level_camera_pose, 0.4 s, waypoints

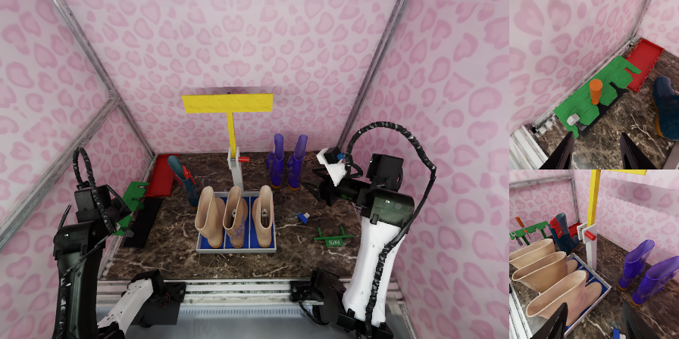R 155 466 344, -68 38 63, 68 2 73, 58. L -491 587 312, -50 64 58, 75 -1 66, 45. Camera 889, -2 78 63, 100 2 0
R539617336432538563568502573058 L377647328450564558575499566045

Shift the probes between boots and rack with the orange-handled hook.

R539617336432538563568502573059 L367657340450563559576499565045
